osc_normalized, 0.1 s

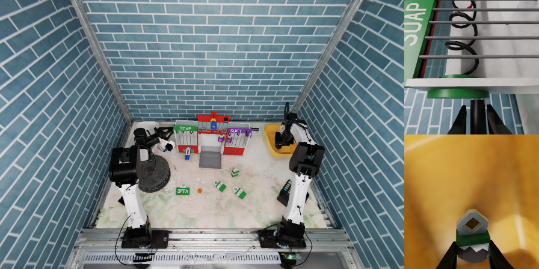R 519 -442 37, 22 -6 -97, -25 -97 0, 36. L 518 227 164, 61 -79 -2, -3 0 -100, 25. Camera -126 60 893, 64 -1 -77, 0 -100 1

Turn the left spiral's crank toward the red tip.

[0.003, -0.002, 0.001, 0.000, 0.000, 0.000, 1.00, 0.000, 0.000, 0.000, 0.000, 0.000, 0.000, 0.47]
